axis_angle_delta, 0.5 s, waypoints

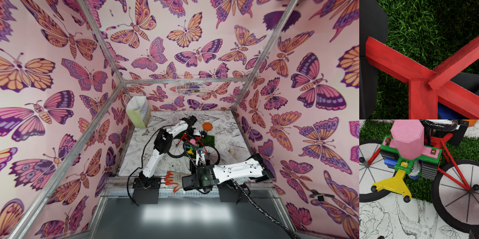R 89 -53 238, 74 0 -68, 1 -100 1, 69. L 348 -76 56, -11 -42 -90, -96 27 -1, 18. Camera -116 49 883, 64 1 -77, 0 -100 -2

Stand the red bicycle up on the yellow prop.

right position: -0.2 -4.5 3.0; rotation: 0.14 -0.58 0.80 18.7; gripper: 7.0
left position: 0.1 0.2 0.0; rotation: -0.03 0.68 0.74 0.5; gripper: 0.0
